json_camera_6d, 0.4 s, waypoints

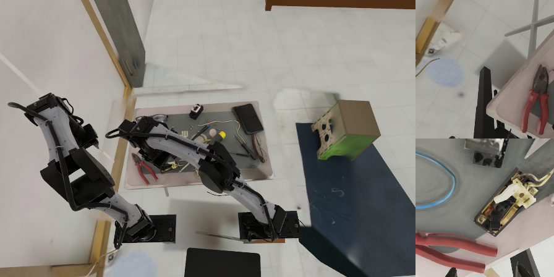R -192 91 859, -2 47 88, 83 50 -25, 41. L -422 40 800, 2 48 88, 80 -54 27, 35. Camera 883, -2 -47 -88
{"right": {"position": [-0.192, 0.091, 0.859], "rotation": [0.563, -0.727, 0.393, 0.826, 0.505, -0.250], "gripper": 0.041}, "left": {"position": [-0.422, 0.040, 0.800], "rotation": [-0.601, -0.696, 0.393, 0.799, -0.536, 0.273], "gripper": 0.035}}

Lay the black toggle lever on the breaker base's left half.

{"right": {"position": [-0.192, 0.080, 0.841], "rotation": [0.562, -0.727, 0.395, 0.825, 0.523, -0.214], "gripper": 0.041}, "left": {"position": [-0.422, 0.040, 0.800], "rotation": [-0.601, -0.696, 0.393, 0.799, -0.536, 0.273], "gripper": 0.036}}
